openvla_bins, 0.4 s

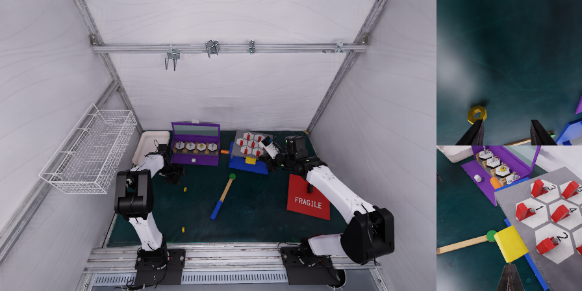R 199 60 822, -61 -2 80, 66 -56 49, 0. L -200 181 947, 33 50 80, 32 -86 41, 41. Camera 887, 0 -66 -75

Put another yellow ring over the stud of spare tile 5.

128 128 128 128 128 128 0 127 137 124 111 125 113 116
